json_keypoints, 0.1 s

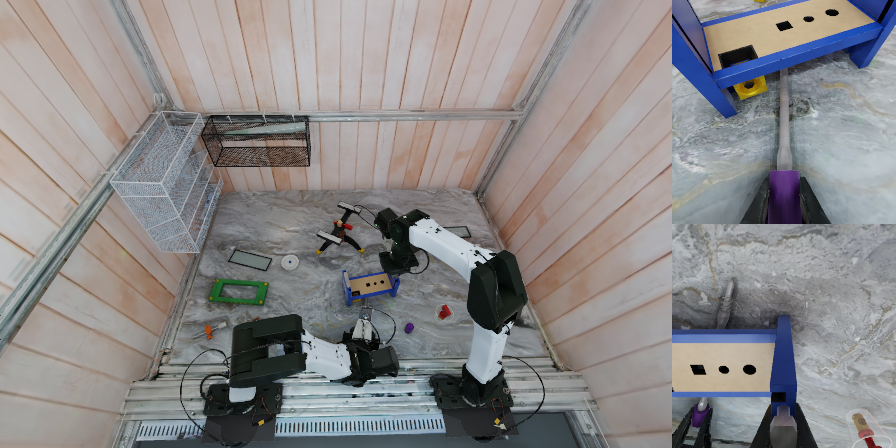R 313 -130 95, -1 -1 -100, 18 -98 1, 12. L 175 -23 13, 79 -16 -60, -21 -98 -1, 20. Camera -117 59 880, 63 -1 -78, -2 -100 0
{"right": {"points": [314.5, -129.5, 215.3, 310.5, -114.7, 95.2, 316.4, -146.1, 95.4]}, "left": {"points": [80.8, -3.1, 84.6, 170.8, -42.3, 12.8, 179.3, -3.4, 13.2]}}

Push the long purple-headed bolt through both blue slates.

{"right": {"points": [314.5, -129.5, 215.3, 311.6, -120.4, 95.3, 315.3, -140.4, 95.4]}, "left": {"points": [63.4, 0.7, 86.4, 154.1, -32.8, 14.1, 160.0, -7.0, 14.5]}}
